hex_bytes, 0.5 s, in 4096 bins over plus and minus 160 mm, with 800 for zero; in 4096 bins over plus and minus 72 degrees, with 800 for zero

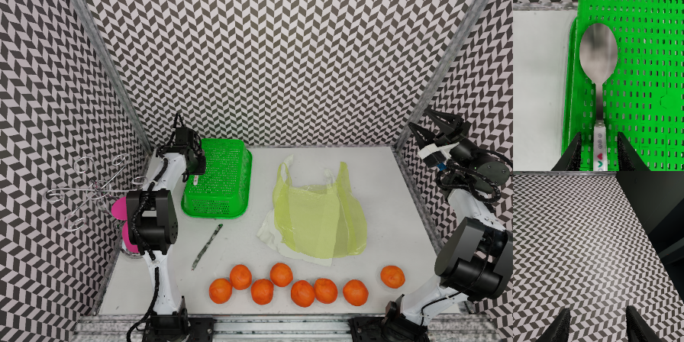R 409 446 521, -73 -30 62, 26 -95 -15, 50. L -241 783 643, 0 87 50, 100 0 0, 34. Camera 903, -1 78 63, 100 1 0

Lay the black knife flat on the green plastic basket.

8008008008008008007898A48435BB7ED7F2825A0B
